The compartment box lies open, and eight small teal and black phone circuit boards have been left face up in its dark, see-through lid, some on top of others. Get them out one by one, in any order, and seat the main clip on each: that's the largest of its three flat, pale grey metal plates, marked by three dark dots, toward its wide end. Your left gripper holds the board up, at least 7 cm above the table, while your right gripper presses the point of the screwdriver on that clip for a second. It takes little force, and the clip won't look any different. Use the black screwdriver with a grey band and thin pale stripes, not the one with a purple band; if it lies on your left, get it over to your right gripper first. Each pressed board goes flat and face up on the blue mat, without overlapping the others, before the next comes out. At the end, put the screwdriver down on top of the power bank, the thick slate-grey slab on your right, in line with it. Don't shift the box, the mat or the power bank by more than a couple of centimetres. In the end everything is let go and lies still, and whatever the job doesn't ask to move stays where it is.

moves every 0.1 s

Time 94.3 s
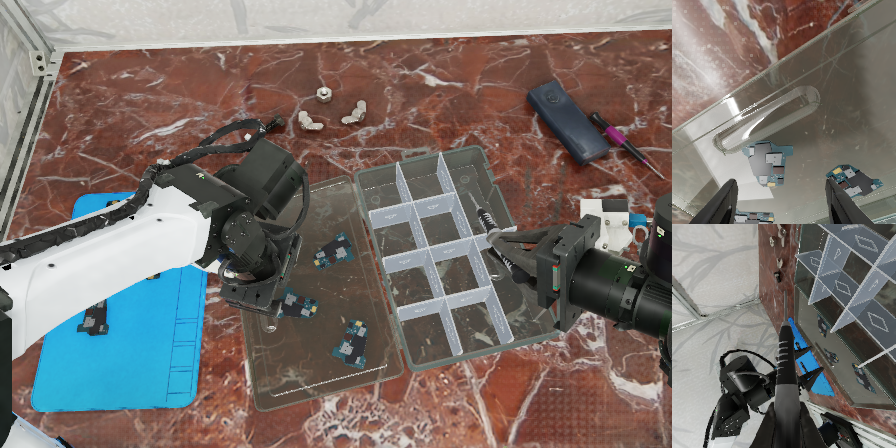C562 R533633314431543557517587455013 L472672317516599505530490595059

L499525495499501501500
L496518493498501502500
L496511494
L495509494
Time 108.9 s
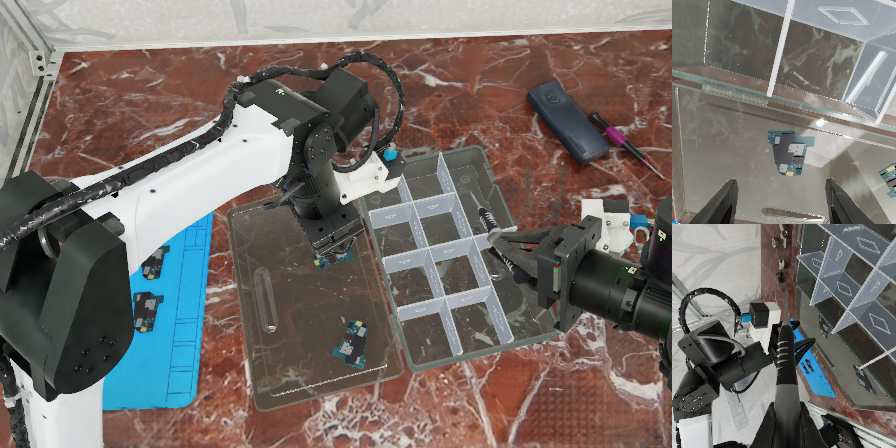C562 R533633314431542558517588456013 L489665334513599503547496412059

L505504499499503501500
L505504499499503501500
L505504499499503500500
L504504500
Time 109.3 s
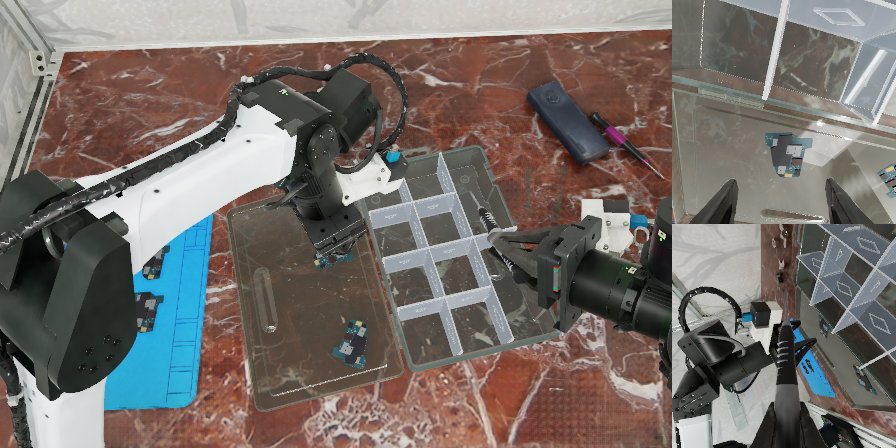C562 R533633314431542558517588456013 L489665334513599502546496411059

L502503500
L502502501
L501500501
hold
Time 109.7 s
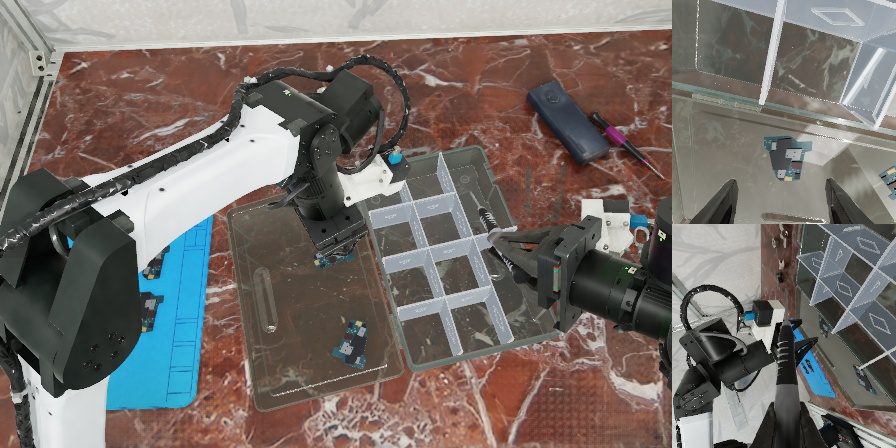C562 R533633314431542558517588456013 L490666334513599501544496410059

hold
hold
L500504500502501499493
L499508499505502497493
L497518497504502497500
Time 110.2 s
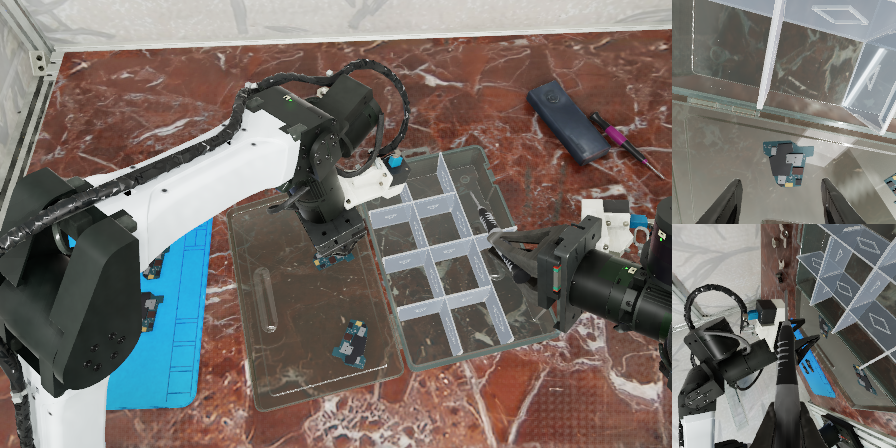C562 R533633314431542558517588456013 L489669333513599501543496410053

L496522495502501498500
L499511500503501498500
L501505502503500498500
L499504500
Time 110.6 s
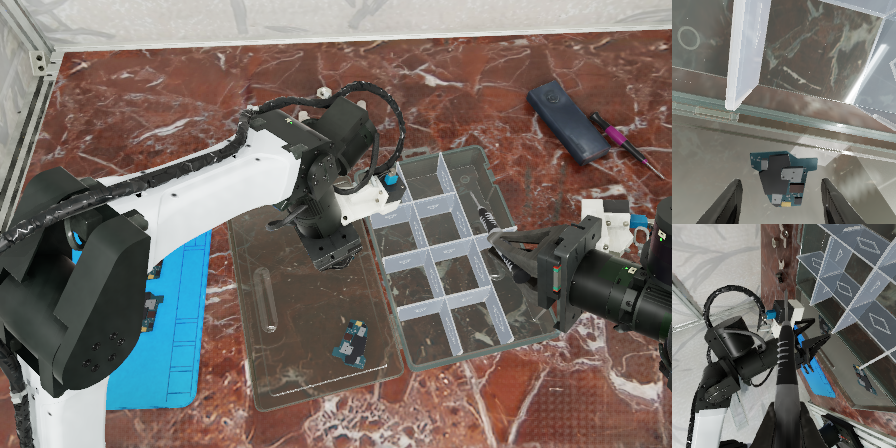C562 R533633314431542558517588456013 L489674332513599501543496410053

L496505497500500500500
L496503496
L497501498
L497501498
L497501498
L497501498
L497501498
L497501498
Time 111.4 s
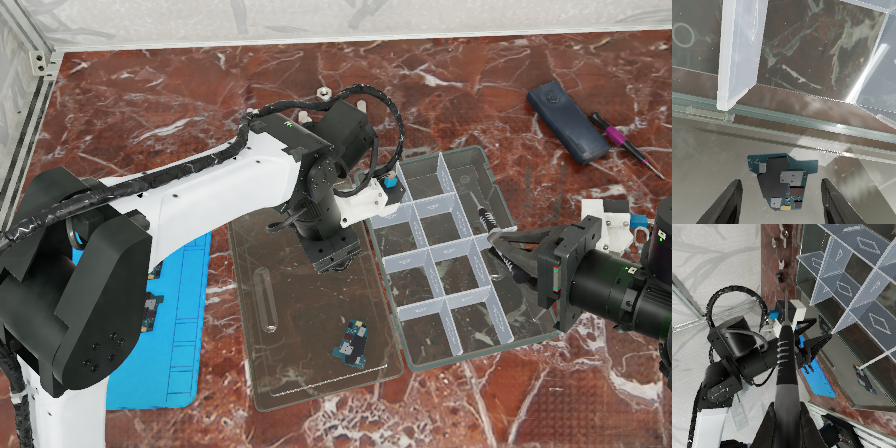C562 R533633314431542558517588456013 L488675332513599501542496409053

L497501498
L497501498
L497501498
L498501498
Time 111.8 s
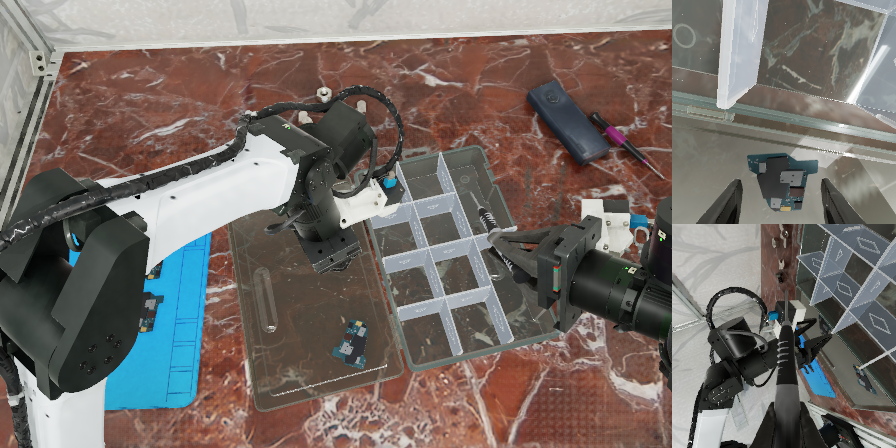C562 R533633314431542558517588456013 L488675332514599502542496409053

L498501498
L498501498
L498501498499499501460
L499501498499500501460
L499501499499500501466
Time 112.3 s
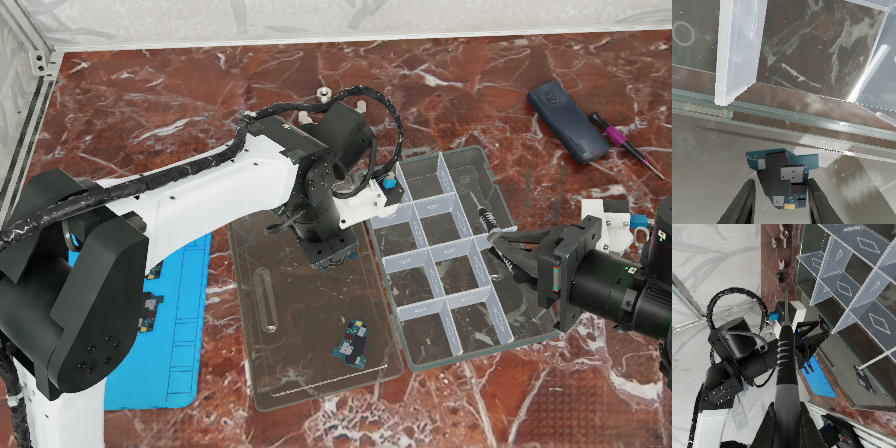C562 R533633314431542558517588456013 L488675331514599502542496409034

L499500500500499501466
L499500500500499501466
L498493500501499499490
L497485499503499498490
L491471498504488497490
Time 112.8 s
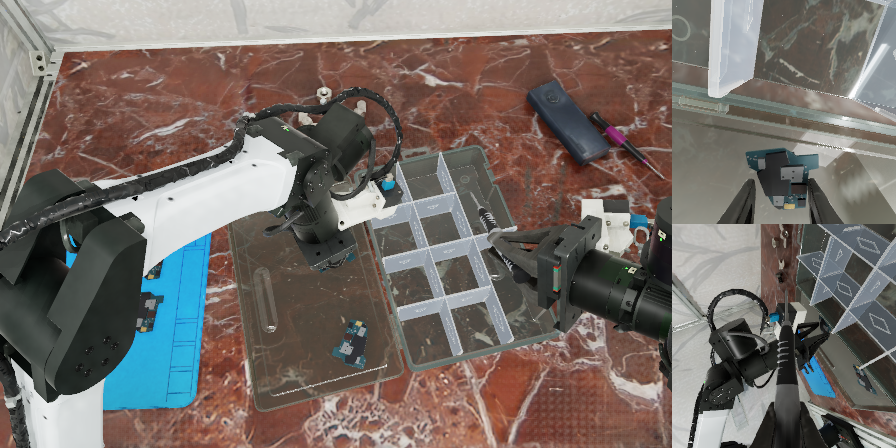C562 R533633314431542558517588456013 L487675330513599501543496410034

L487458498505477496490
R494500498500497500490 L481457501504455498490
R488500496499495500490 L475464502501437501490
R470500491498488499490 L469478500496424504490
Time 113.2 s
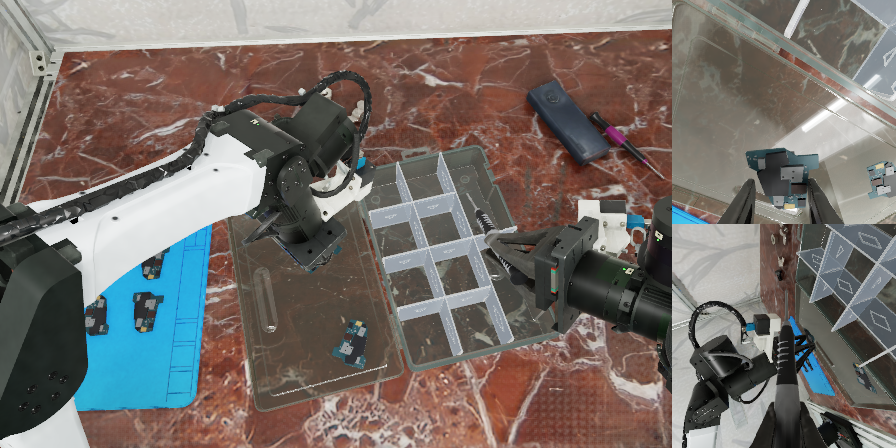C562 R531634313429543556518588456013 L482665327512599505574495433034

R456498487497482499490 L465487496493417506490
R444497485495478498490 L467487496494417505490
R440496485495478498490 L469485497496419504490
R436496485496478498490 L471482500498422502490
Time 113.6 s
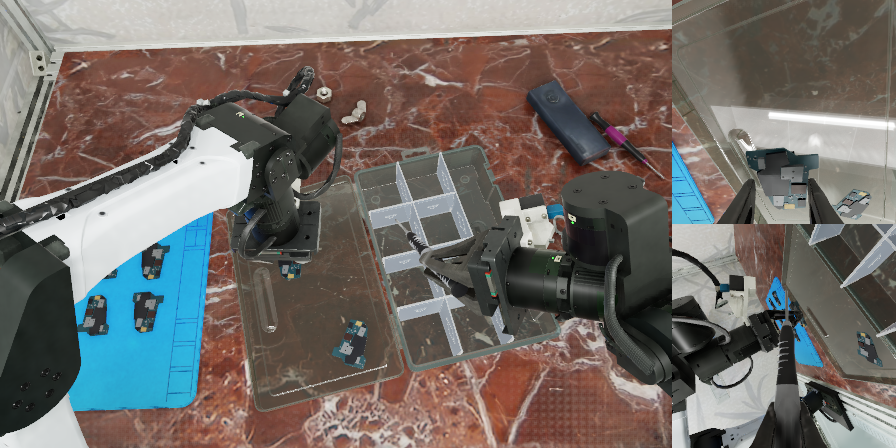C562 R512635309419549533532583455013 L473665325502600499600498503034

R436496484496478498490 L472481501500424501490
R434497486497480498490 L473482501500429501490
R432497487497481498490 L474484499500433501490
R434500495498485498490 L477486499500444501490
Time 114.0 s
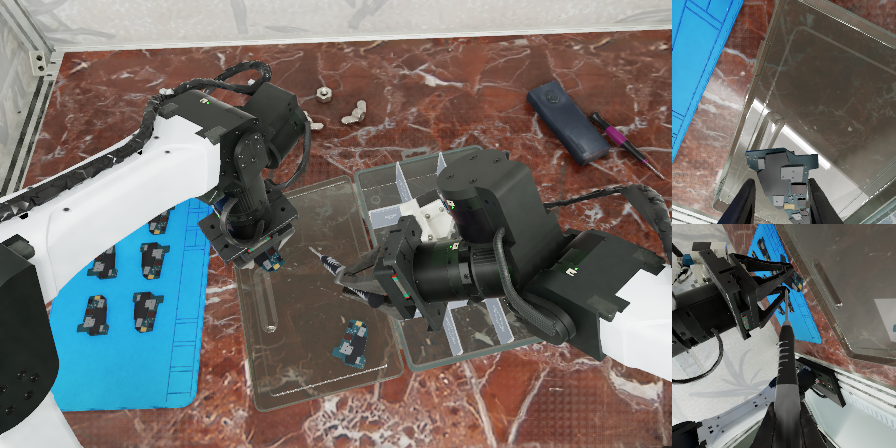C562 R490635305416553511545579459013 L465662325500600497576501565034

R437502506498488499490 L479488499500455500490
R451507516498494499490 L485489501501472500490
R462511519498497498490 L489490502502484500490
R478511513 L495491501502492500490
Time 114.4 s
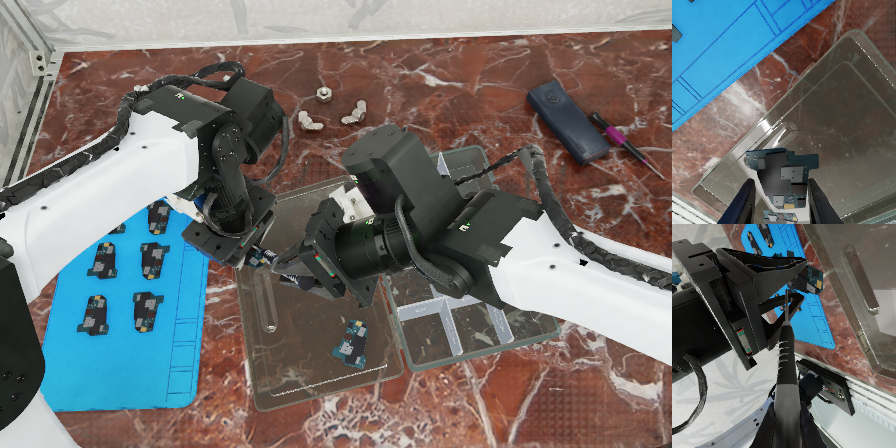C562 R474639310417556503550577460013 L461661325500600497556503583034

R486509508499499499490 L497491501502496499490
R493506501 L497491501502497499490
R495502500 L497491501502497499490
R496500499 L497491501502497500490
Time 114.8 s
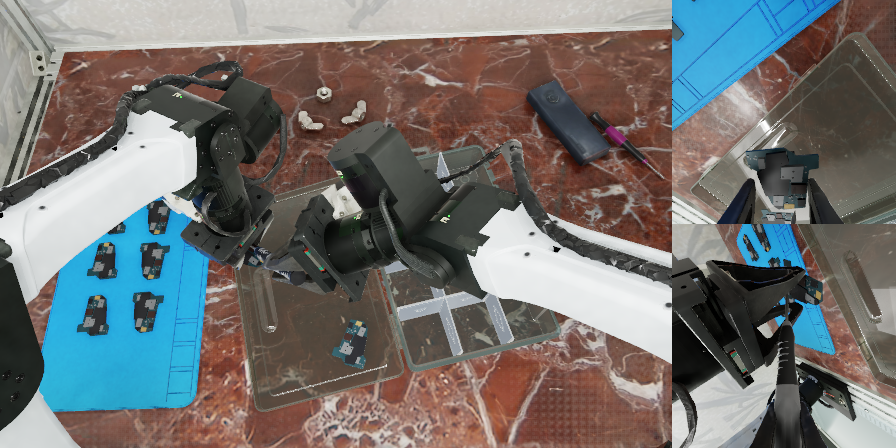C562 R473641312418557503551576459013 L461661325500600497554503584034

R496499499 L498492500502498500490
R496499499 L498493501
R496499499 L498495501
R497500499 L498498501
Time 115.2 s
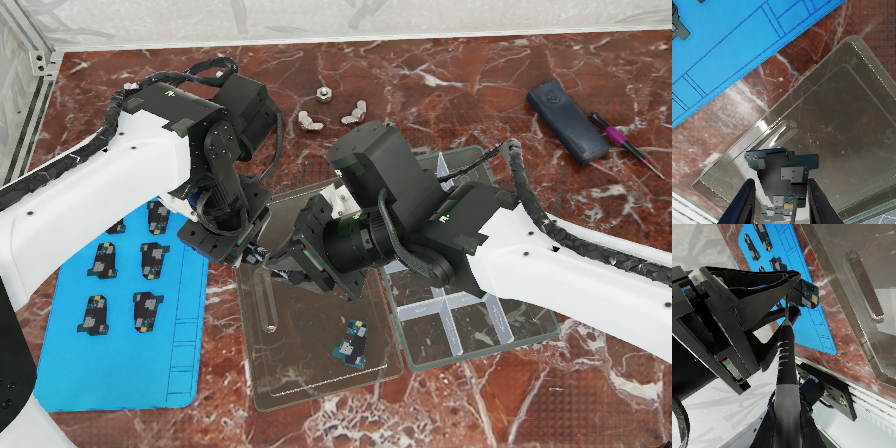C562 R472640312418557502551576460013 L460659325501600498553501585034

R498501499
hold
hold
hold
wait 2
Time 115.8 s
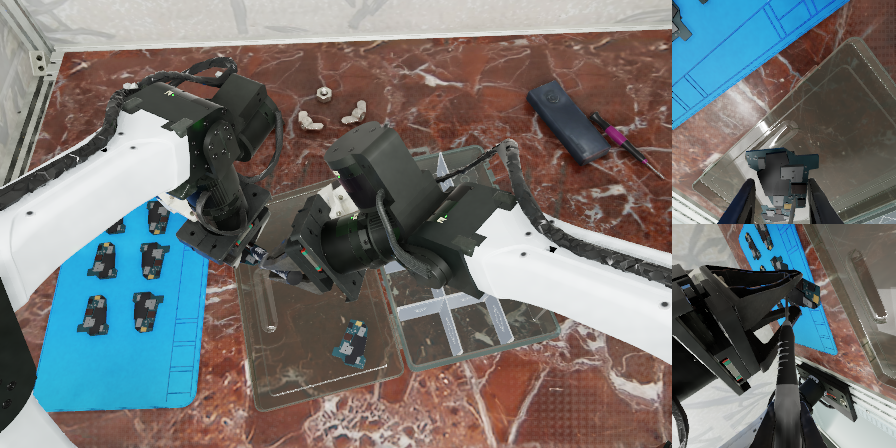C562 R472640312417556502551576460013 L460659325501600498553502585034

hold
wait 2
R497502501
R494504502499499499490
R493505503
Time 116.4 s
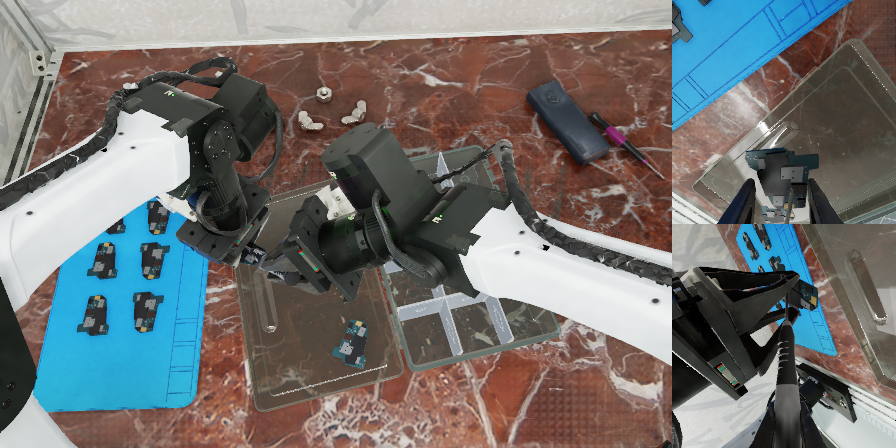C562 R471642312418557502551576460013 L460659325500600498553502585034

R494504503
R498503501499500499490
R500503499
R501504499
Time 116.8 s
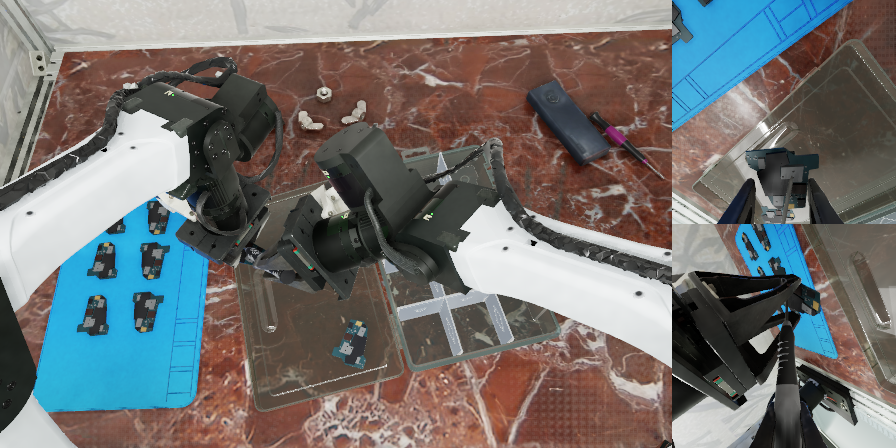C562 R470642313418557501552576460013 L460659325500600498553502585034

R502505498498500498490
R503505498
R503505498
R503505498
R503505498
R503505498
R502505498
R502505498
R502505498
R502505498
R502505498
R502505498
R502504498
R502504498
R502504498
R502505498
R502505498
R502504498
R501497499
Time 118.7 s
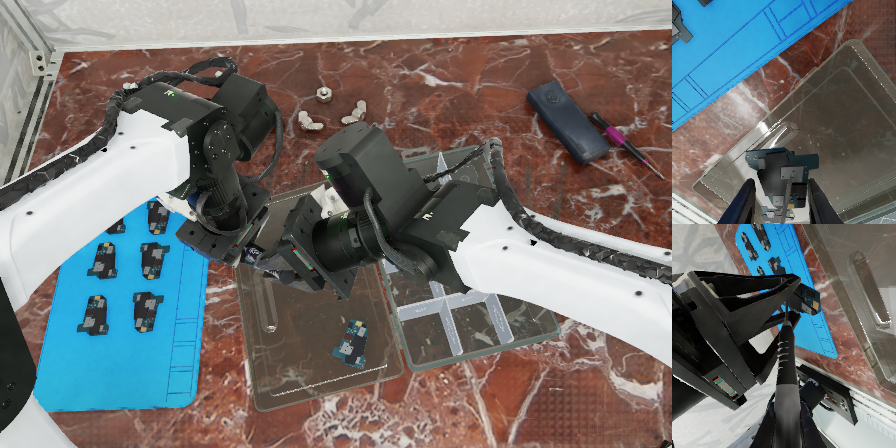C562 R470642313418557501552575460013 L460659325500600498553502585034

R501489500
R515476489499502499490
R530464479500503500490
R553461486506511504490 L495503499502511499490
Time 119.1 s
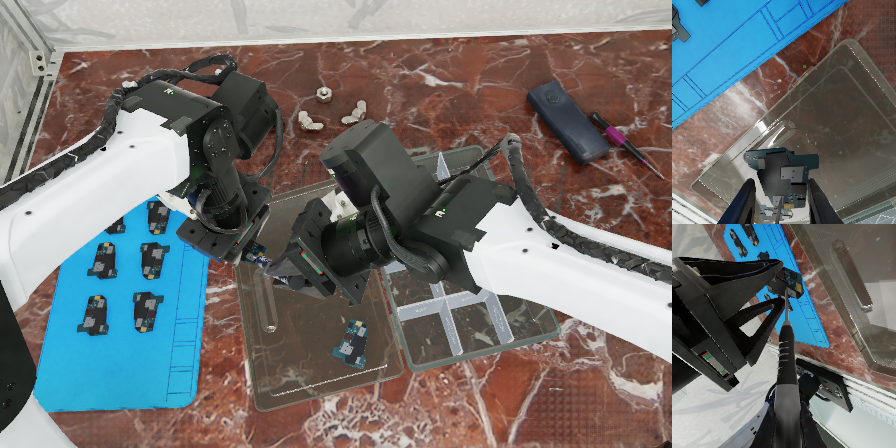C562 R475640308421561499555571456013 L460658326501600499553500584034

R568459501513519510490 L489506498503522499490
R576468515517524512490 L468512484504537500490
R577476525519525513490 L451518471503547501490
R572479525519524513490 L436523459501554502490
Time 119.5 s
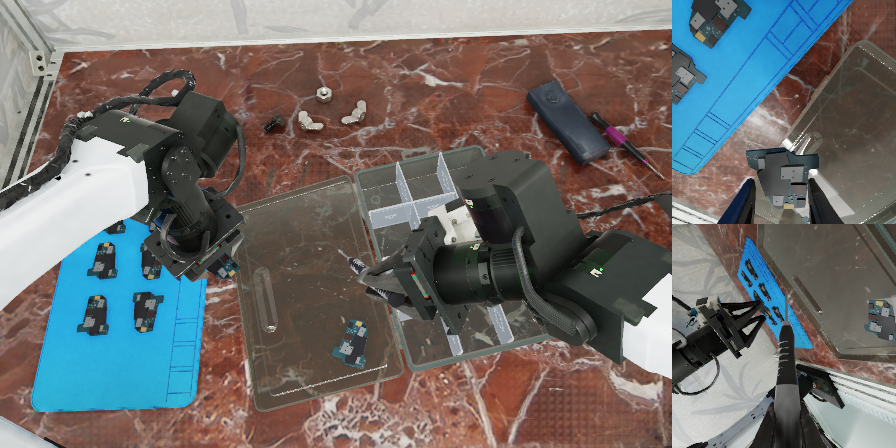C562 R502637306421558520542575449013 L449661320502600502575497566034

R570481524520523512490 L432524458501557503490
R560479522520520511490 L432526456500559503490
R551478520519516510490 L432527455499560503490
R535478518518511508490 L432526457500556503490
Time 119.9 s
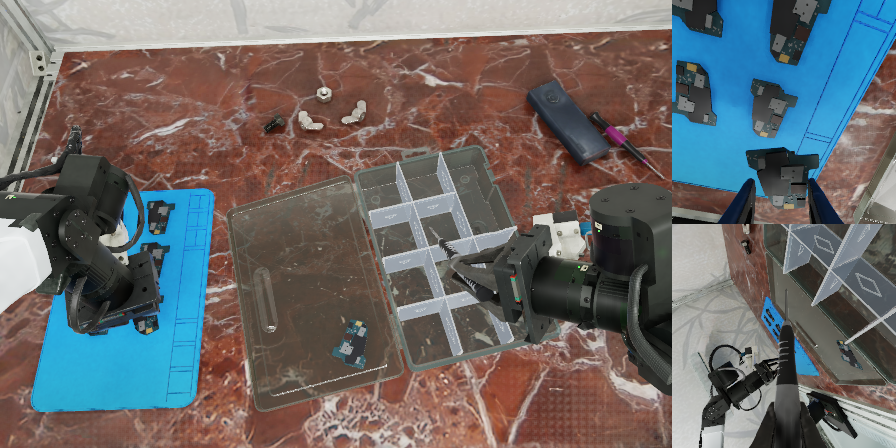C562 R525639310427552544525580446013 L424667306501600501597499525034

R523479516516508506490 L432526459500552503490
R510479512515503505490 L444527466501537502490
R502478510515501504490 L455528473501524502490
R499478509515499504490 L477528483500511500490
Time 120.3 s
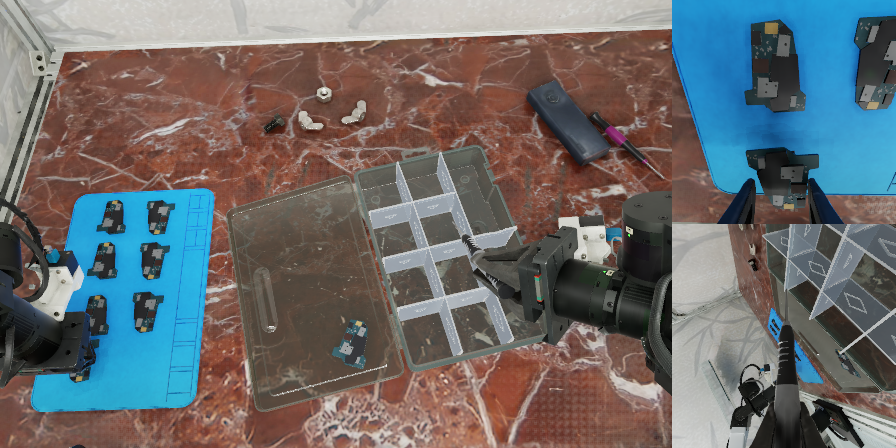C562 R529639310428551548521581445013 L404674295500600501600500502034

R499477510515499503490 L493526491499502499490
R499477510515500503490 L502520493498500498490
R499477510515500503490 L506517490496500498490
R499478510513500503490 L506513490496500498526
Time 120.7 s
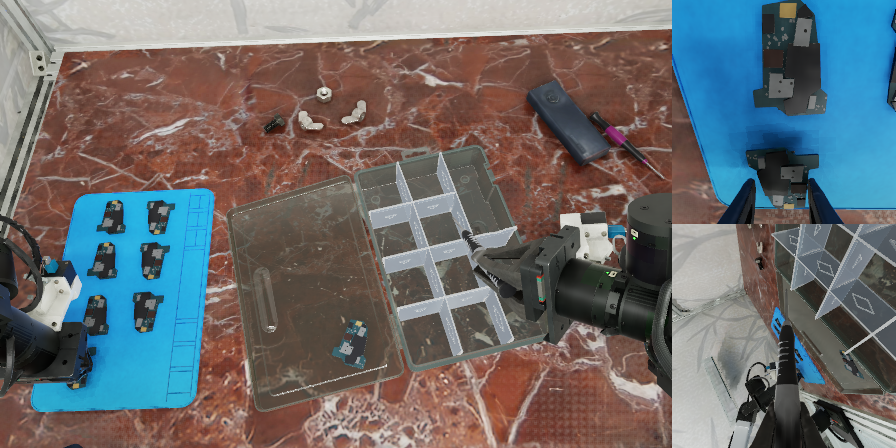C562 R529637311428548550521584449013 L403677294500600502600500501035

R499483509511500503490 L506511491496501498526
R498488508508500502490 L505510492496500498523
R498491505505500502490 L505510492496500498500
R499494503503500501490 L505510492497500498500
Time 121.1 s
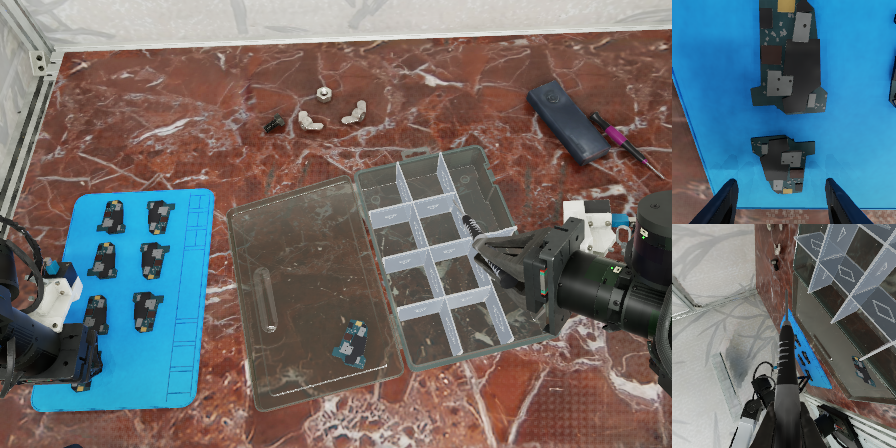C562 R529634313427543553519588456013 L403677293500600501600500501059

R500497501 L505510493497500498500
L505505494501500500500
L503498497505500502500
L501488500513501505500
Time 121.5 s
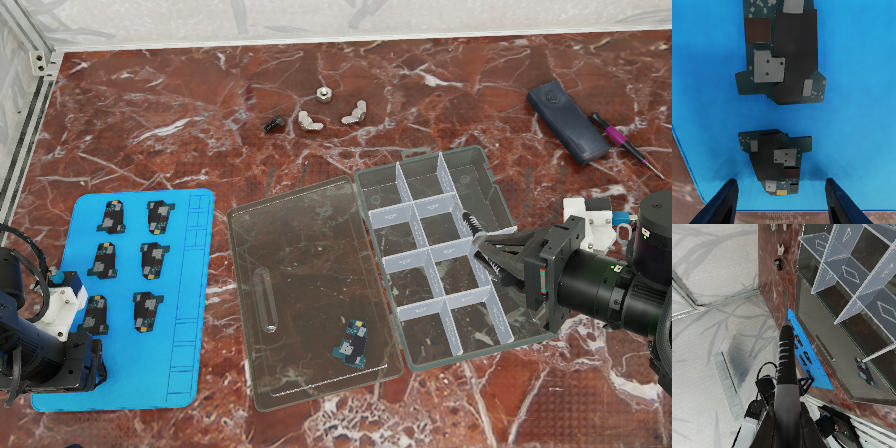C562 R529633313427542554519588457013 L404679291499600502600501501059

L499481504519501508500
L499483503517501507500
L500488501512500505500
L500495500505500502500
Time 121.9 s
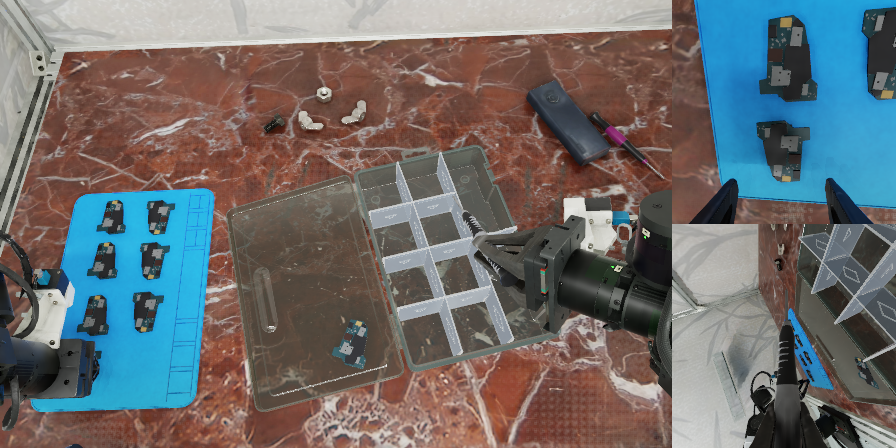C562 R529633313427542554519588457013 L404673292492598520600508502059

hold
hold
hold
L508499494498495499500
L515498489495489497500
